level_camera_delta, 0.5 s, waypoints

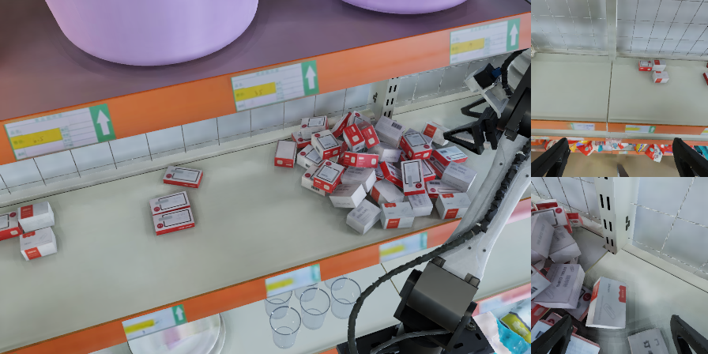R 381 684 781, -71 49 50, 58 1 81, 89. L -447 498 218, -28 53 80, 94 -4 35, 93. Camera 737, 0 73 68, 100 0 0

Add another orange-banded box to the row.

R481523516494501488501 L500500500
